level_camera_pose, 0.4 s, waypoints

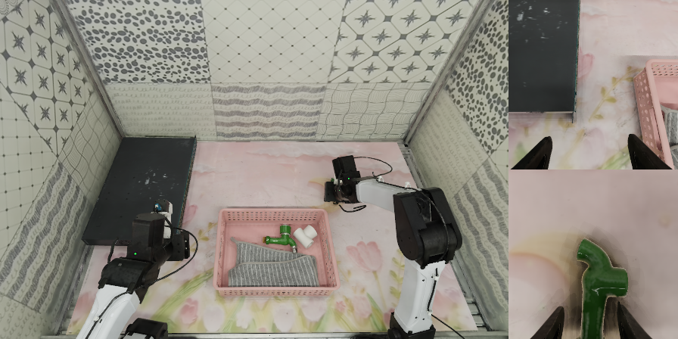R 291 865 594, 4 86 51, 100 0 -8, 49. L -214 739 364, 6 73 68, 100 -8 0, 70. Camera 886, 0 78 63, 100 -1 0
R573716398504586551600500492049 L447685341506573568600492500070

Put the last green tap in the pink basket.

R573718397506586550600499491048 L447685341506573568600492500071
